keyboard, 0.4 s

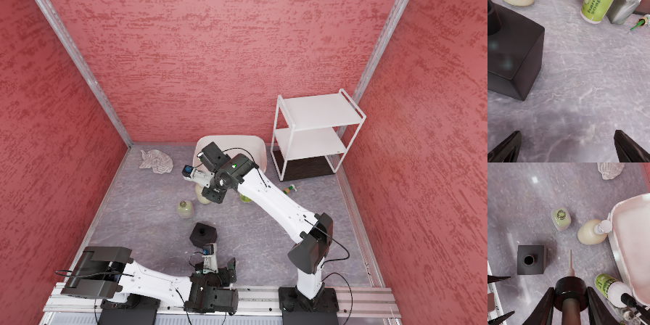R -118 630 393, -42 87 27, 30 -15 94, 33. L -87 837 221, 20 61 77, 96 -27 -4, 91. Camera 898, 0 77 64, 100 0 0

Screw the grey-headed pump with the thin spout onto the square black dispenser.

R> a26 f15 s33 k2 q10 l9 x10 L> a45 f5 w7 i12 e3 j5
